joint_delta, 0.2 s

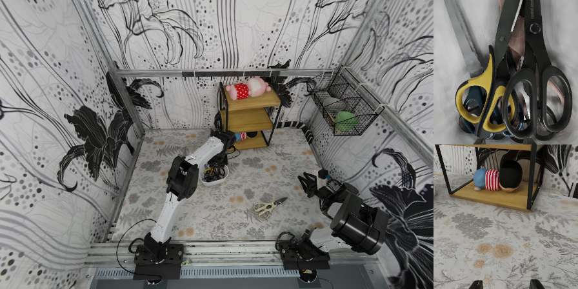R joints -42 82 15 40 -69 -25, 293 -362 133, 87 47 -16, 48 -88 -2, 36. L joints -35 135 123 -79 -9 -37, 387 68 90, 9 16 -98, 5 -99 -15, 25. Camera -128 62 893, 64 -1 -77, -1 -100 -1

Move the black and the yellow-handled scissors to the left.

R500500500500500500501 L515503453548525517501
